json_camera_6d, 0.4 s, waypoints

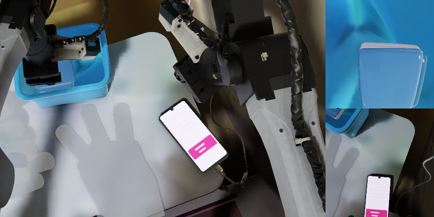R 45 -67 686, -35 -6 94, 75 -62 24, 44. L -238 -91 884, -5 21 98, 15 97 -20, 72. Camera 878, 1 -36 -93
{"right": {"position": [0.045, -0.067, 0.686], "rotation": [-0.565, -0.784, -0.258, 0.747, -0.619, 0.243], "gripper": 0.044}, "left": {"position": [-0.238, -0.091, 0.884], "rotation": [0.987, -0.139, 0.079, 0.152, 0.968, -0.200], "gripper": 0.072}}

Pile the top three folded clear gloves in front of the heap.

{"right": {"position": [0.045, -0.067, 0.686], "rotation": [-0.565, -0.784, -0.259, 0.747, -0.619, 0.243], "gripper": 0.045}, "left": {"position": [-0.242, -0.078, 0.926], "rotation": [0.985, -0.152, 0.080, 0.166, 0.963, -0.213], "gripper": 0.072}}
